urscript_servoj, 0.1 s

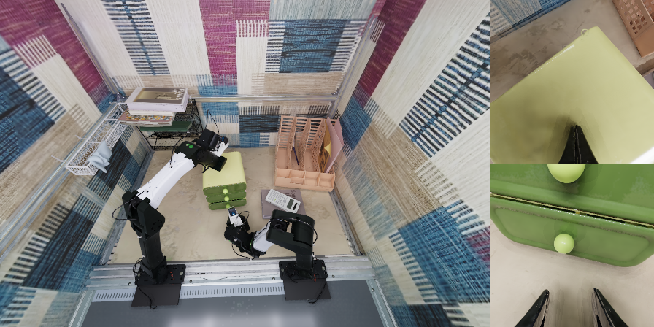R joints 70 106 30 39 46 24, 235 -4 34, 85 29 -43, 35 -94 6, 39. L joints -32 111 116 -62 -1 0, 415 49 241, 46 -28 -84, -53 -85 0, 0. Camera -123 -54 893, 63 -2 -77, -3 -100 0
servoj([1.2301, 1.8509, 0.5208, 0.6840, 0.7978, 0.4204]) # right
rq_move(144) # right
servoj([-0.5613, 1.9391, 2.0260, -1.0764, -0.0174, -0.0011]) # left
rq_move(255) # left

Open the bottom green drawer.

servoj([1.2493, 1.8751, 0.5450, 0.7725, 0.8755, 0.4410]) # right
rq_move(148) # right
servoj([-0.5619, 1.9378, 2.0036, -1.0647, -0.0231, -0.0063]) # left
